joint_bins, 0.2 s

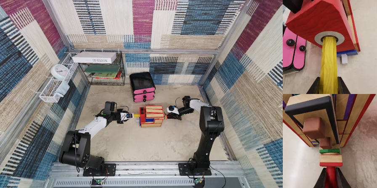R joints -1 117 77 -54 -52 -96, 353 -181 48, -6 79 -62, 100 5 -3, 17. L joints -11 85 46 -10 41 75, 328 126 112, 35 -74 -57, -88 -4 -48, 25. Camera -105 47 911, 63 -1 -78, -1 -100 1

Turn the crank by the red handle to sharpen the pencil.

128 127 126 128 128 129 1 128 127 127 129 127 129 0
